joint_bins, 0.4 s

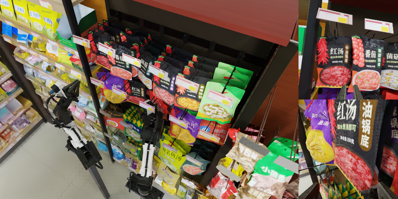R joints 19 120 46 74 -46 0, 407 34 1160, 43 90 0, 90 -43 0, 78. L joints 70 27 23 71 57 -68, 165 275 1466, 86 -8 51, -14 -99 8, 10. Camera -302 -446 2273, 54 33 -77, 52 -85 0

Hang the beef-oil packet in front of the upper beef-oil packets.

128 128 128 128 128 128 215 128 128 128 128 128 128 27
